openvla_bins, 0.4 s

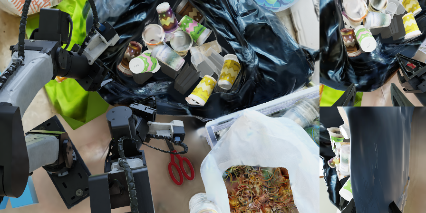R -23 -6 978, 32 -59 74, -13 75 65, 34. L -129 -84 898, 53 5 85, 65 62 -44, 52. Camera 1049, 0 -24 -97

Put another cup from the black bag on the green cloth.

128 128 128 128 128 128 85 164 133 127 122 130 120 145
